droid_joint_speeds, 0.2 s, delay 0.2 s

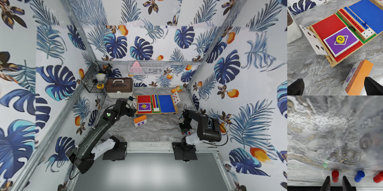R joints -10 87 38 -60 4 -11, 130 -339 21, -34 -2 -94, 4 -100 0, 19. L joints -30 55 62 -49 0 0, 247 161 270, 63 -37 -68, -50 -86 0, 89. Camera -122 62 899, 63 0 -78, 0 -100 1

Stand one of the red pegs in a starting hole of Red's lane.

[0.00, 0.01, 0.00, -0.02, 0.00, 0.00, 0.79, 0.00, 0.00, 0.00, 0.00, 0.00, 0.00, 0.02]
